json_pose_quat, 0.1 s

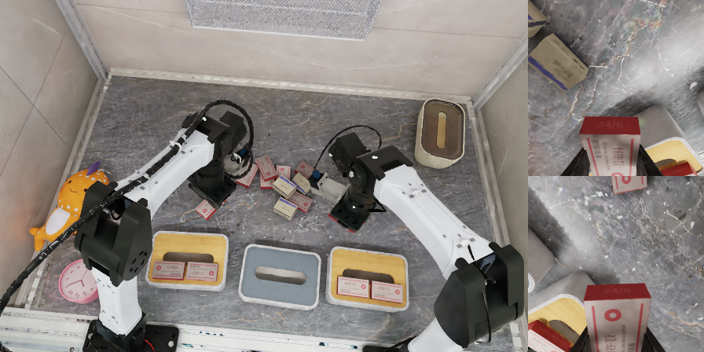R 288 -153 124, -1 -2 -100, 83 -56 0, 38. L 310 164 105, -13 7 -99, -58 -82 2, 38. Camera -25 29 917, 45 2 -89, 9 -100 2
{"right": {"position": [0.288, -0.153, 0.124], "rotation": [0.007, 0.884, 0.466, -0.010], "gripper": 0.038}, "left": {"position": [0.310, 0.164, 0.105], "rotation": [0.015, -0.950, 0.302, 0.071], "gripper": 0.038}}

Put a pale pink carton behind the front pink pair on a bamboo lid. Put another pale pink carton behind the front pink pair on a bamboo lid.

{"right": {"position": [0.280, -0.188, 0.129], "rotation": [0.004, 0.734, 0.679, -0.005], "gripper": 0.022}, "left": {"position": [0.292, 0.178, 0.125], "rotation": [0.038, -0.822, 0.565, 0.060], "gripper": 0.022}}
